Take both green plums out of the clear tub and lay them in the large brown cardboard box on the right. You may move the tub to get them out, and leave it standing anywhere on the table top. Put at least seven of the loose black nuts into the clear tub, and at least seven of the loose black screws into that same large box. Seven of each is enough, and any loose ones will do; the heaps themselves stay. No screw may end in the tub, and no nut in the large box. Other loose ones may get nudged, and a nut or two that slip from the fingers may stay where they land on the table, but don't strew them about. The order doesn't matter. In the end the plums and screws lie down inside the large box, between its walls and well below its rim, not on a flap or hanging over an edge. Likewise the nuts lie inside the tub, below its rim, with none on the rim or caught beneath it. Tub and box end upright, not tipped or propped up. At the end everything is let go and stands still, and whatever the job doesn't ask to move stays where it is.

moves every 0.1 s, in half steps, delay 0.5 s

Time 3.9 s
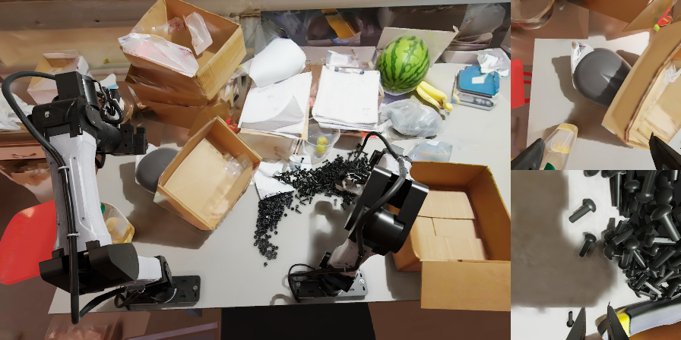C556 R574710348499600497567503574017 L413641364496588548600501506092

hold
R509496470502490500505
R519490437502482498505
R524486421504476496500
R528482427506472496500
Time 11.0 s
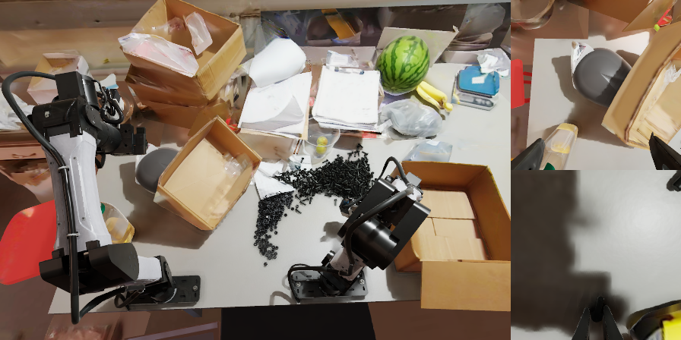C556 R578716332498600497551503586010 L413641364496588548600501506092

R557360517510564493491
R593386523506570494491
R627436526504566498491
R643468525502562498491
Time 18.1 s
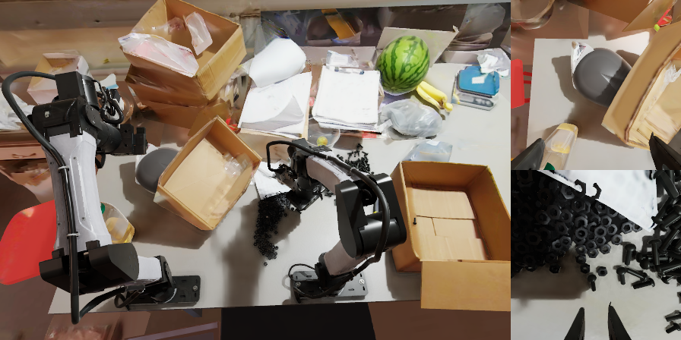C556 R527709352500600497575502566019 L413641364496588548600501506092

R500504496
R500502496
R500502498
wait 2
R498514498
R496528498
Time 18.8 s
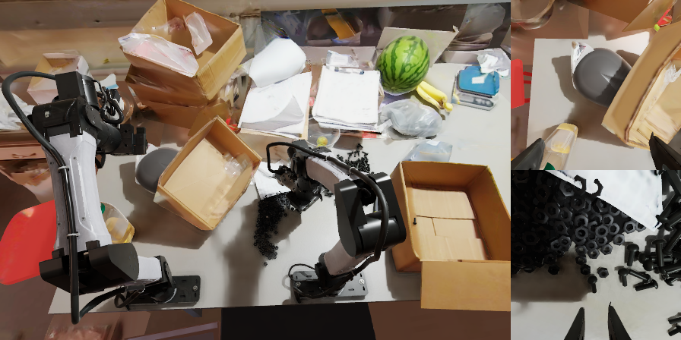C556 R527709351500600497575502566019 L413641364496588548600501506092

R496534494
R498532492
R500522494
R500516496
R500508496
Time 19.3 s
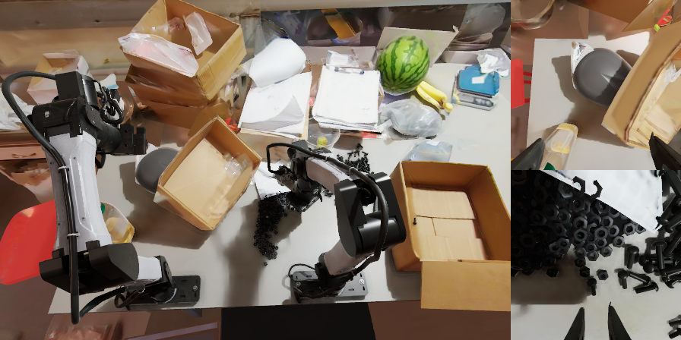C556 R527711352500600499575501566019 L413641364496588548600501506092

R500504498
hold
hold
hold
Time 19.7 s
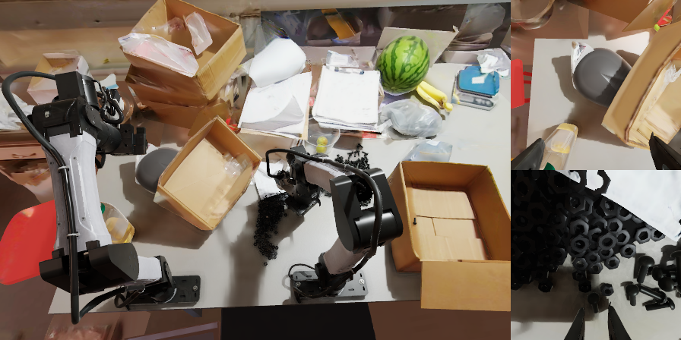C556 R527715351500600498575501566019 L413641364496588548600501506092

R498500498500502500481
R498500498500502500481
hold
hold
hold
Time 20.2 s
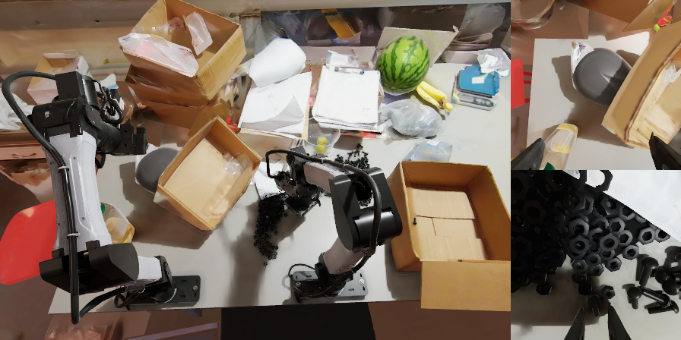C556 R527716351500600497575502566019 L413641364496588548600501506092

hold
hold
hold
hold
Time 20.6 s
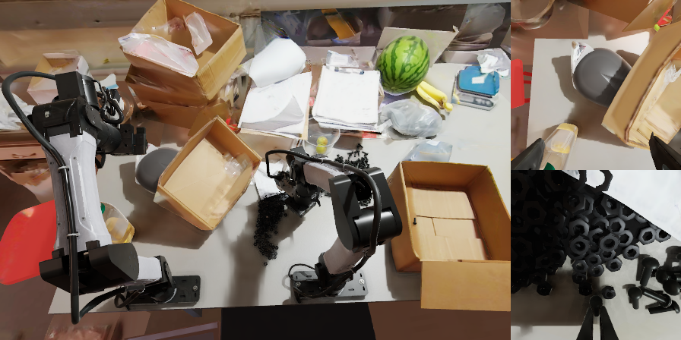C556 R527716351500600497575502566005 L413641364496588548600501506092

R497442512506504502496
R495384524512508505496
R521342529518518505496
R548328532524526505496
R602368505516530503496
R634402495514528501496
R653424482510522499496
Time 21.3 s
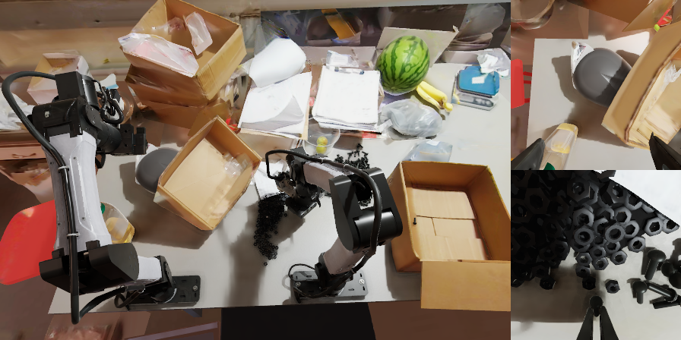C556 R528711348501600493576504565005 L413641364496588548600501506092

R655428476510514497496
R657434476506510496496
R659438474502506498496
R662442472500504498496
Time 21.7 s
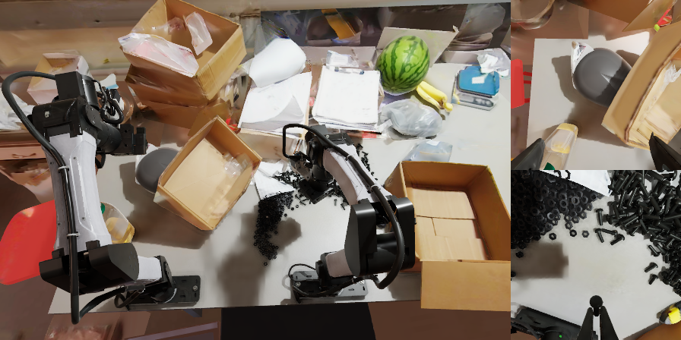C556 R544688348500600499589501546005 L413641364496588548600501506092

R662444468500504498496
R660440466502506496496
R662438464502508496496
R660458462502512496496
